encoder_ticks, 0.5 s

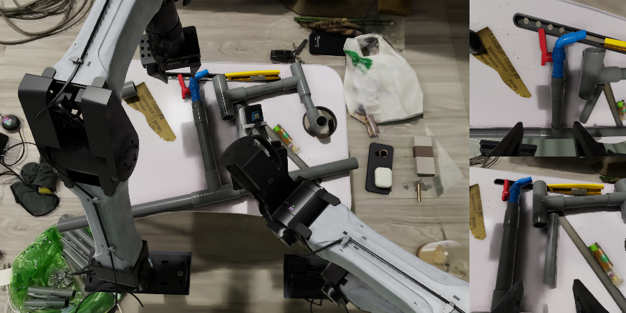R joints 48 67 31 -14 20 28, 242 -17 102, 65 22 -73, 24 -97 -8, 51. L joints -10 123 114 -88 3 -22, 379 124 138, -12 -3 -99, 21 -98 0, 51. Camera 53 -5 734, 26 2 -96, 3 -100 -2
2594,2806,2397,1885,2273,2372,51,1935,3443,3348,1046,2081,1793,51

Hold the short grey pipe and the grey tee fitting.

2594,2806,2397,1885,2273,2372,52,1937,3437,3350,1050,2080,1787,52
